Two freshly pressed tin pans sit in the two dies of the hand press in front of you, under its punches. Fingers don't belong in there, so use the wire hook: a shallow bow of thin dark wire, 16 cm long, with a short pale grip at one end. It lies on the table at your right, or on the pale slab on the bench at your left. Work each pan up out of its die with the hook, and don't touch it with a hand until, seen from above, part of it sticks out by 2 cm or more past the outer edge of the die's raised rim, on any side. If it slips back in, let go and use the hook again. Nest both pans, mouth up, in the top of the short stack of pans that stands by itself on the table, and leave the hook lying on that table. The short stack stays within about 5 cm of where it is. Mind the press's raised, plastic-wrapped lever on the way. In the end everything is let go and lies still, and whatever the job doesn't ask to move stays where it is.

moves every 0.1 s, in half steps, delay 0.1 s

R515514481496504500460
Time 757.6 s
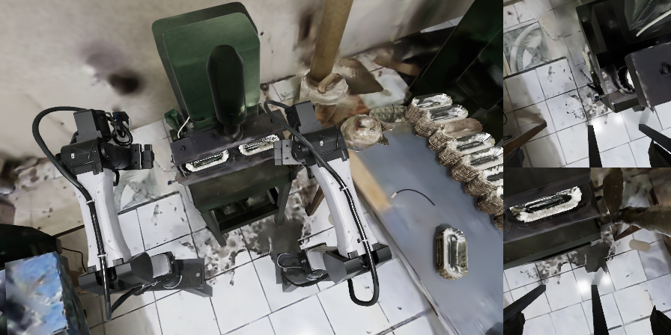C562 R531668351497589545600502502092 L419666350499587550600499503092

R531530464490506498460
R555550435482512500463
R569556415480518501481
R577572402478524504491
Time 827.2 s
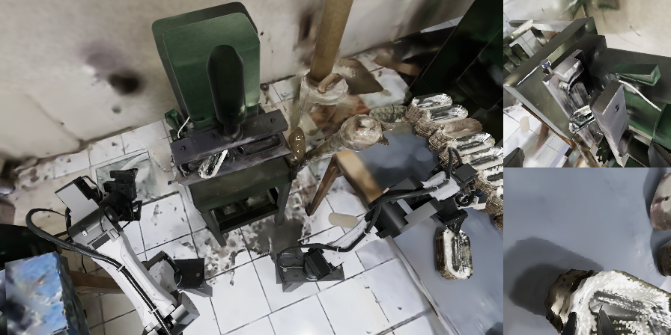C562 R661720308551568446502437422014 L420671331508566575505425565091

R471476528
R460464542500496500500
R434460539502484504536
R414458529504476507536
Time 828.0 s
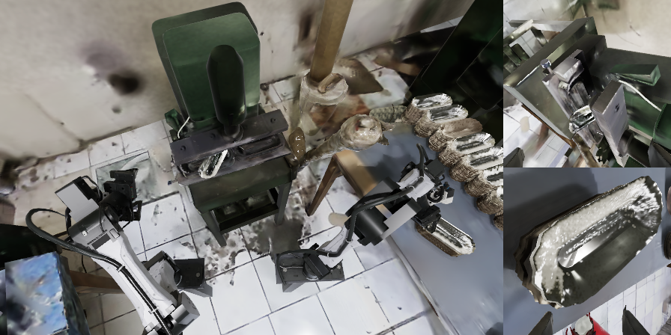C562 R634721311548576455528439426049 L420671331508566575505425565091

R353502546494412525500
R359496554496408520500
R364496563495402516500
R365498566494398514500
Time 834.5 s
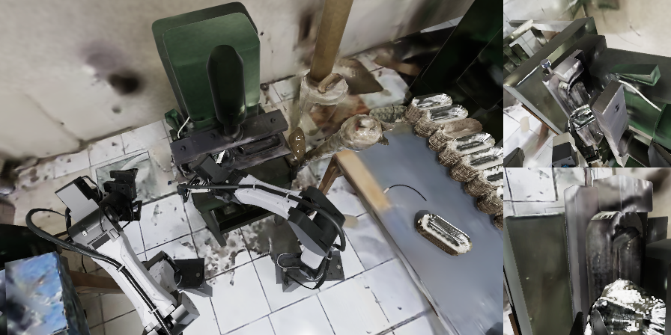C562 R459710355459576551482439577005 L420671331508566575505425565091

R502504499
R502504499
R502504499
R502504499
R502504499
hold
R502504499
R502504499
R502504499
hold
R502504499
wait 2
R501500493502502504496
R503496487504502507496
R510494466504502509496
R518490442504500509496
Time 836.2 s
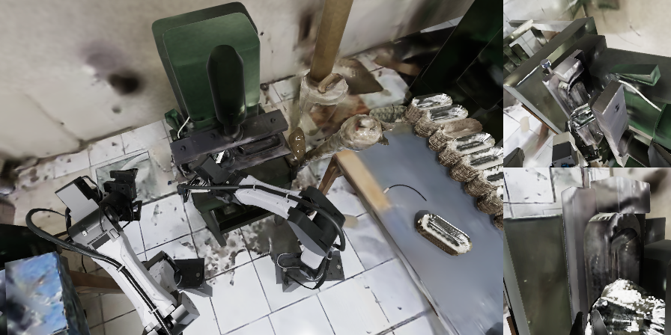C562 R459711355457574552483437576005 L420671331508566575505425565091

R527486420504502507496
R528484408501502506496
R548480421498508505496
R572480438496516502496
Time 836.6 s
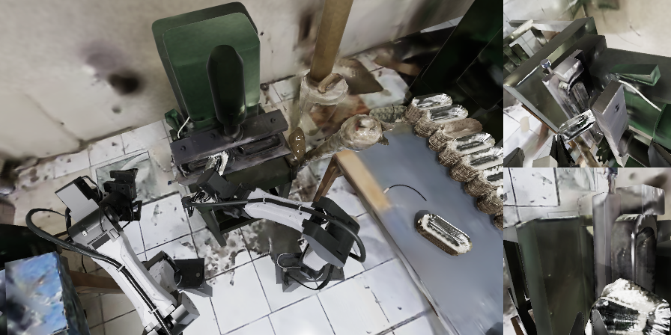C562 R463711343456574551483437576005 L420671331508566575505425565091

R607482469494526501496
R631482494491534500496
R650480511489540501496
R656482517489544501496
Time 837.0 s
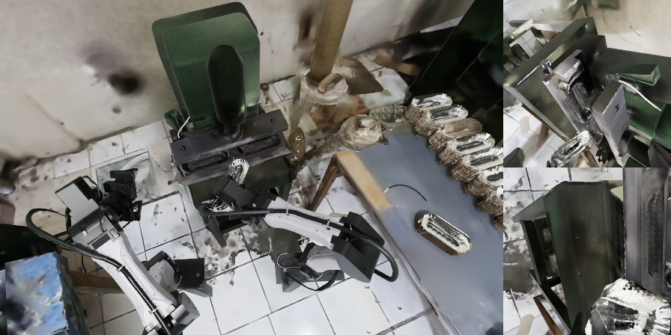C562 R482711338466580550489444582005 L420671331508566575505425565091

R655488511490546503496
R652492505490546503496
R653494498493550504496
R651494495495550503496
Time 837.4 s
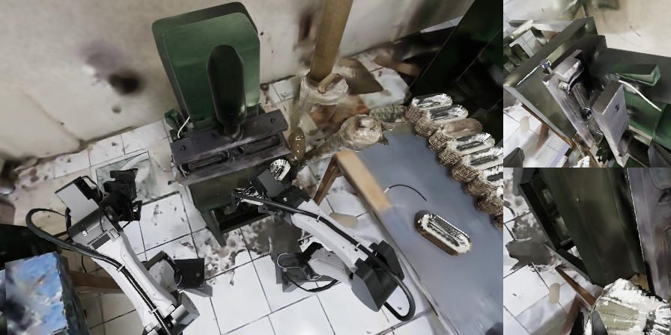C562 R511710340484585551512451586005 L420671331508566575505425565091

R651494490498554501496
R650494488500554500496
R651492481501556497496
R651490477503556496496
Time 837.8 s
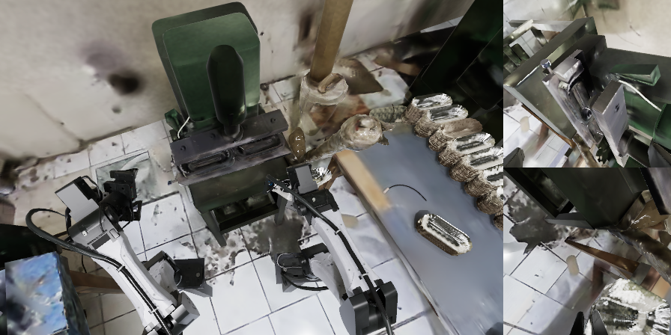C562 R539710340502587550543454578005 L420671331508566575505425565091

R648486474504556496496
R646482470505556493496
R645478464507554492496
R645470464509552491496
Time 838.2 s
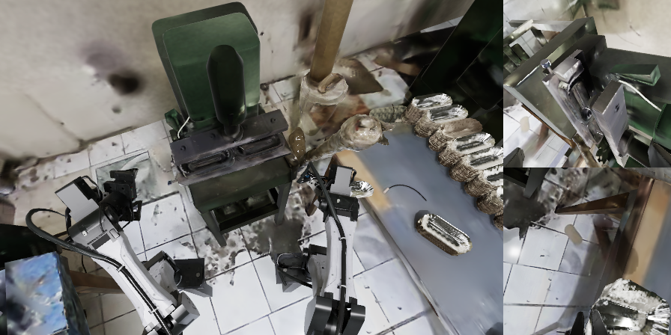C562 R566709335523586545569453555005 L420671331508566575505425565091

R644462467512548488496
R645454469513546487496
R647450463515542486496
R646450457517540485496
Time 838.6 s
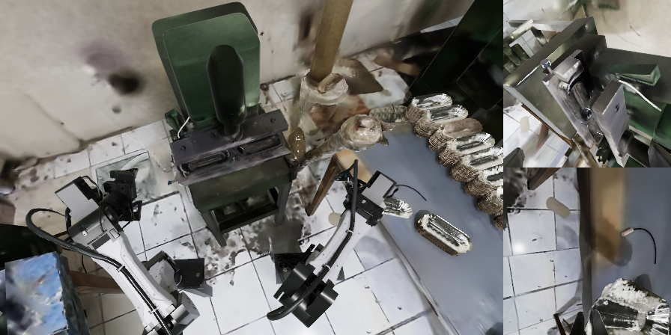C562 R592707326540585535582450526005 L420671331508566575505425565091

R643452452516536483496
R642456448517534485496
R634462447517530485496
R629468445518526487496
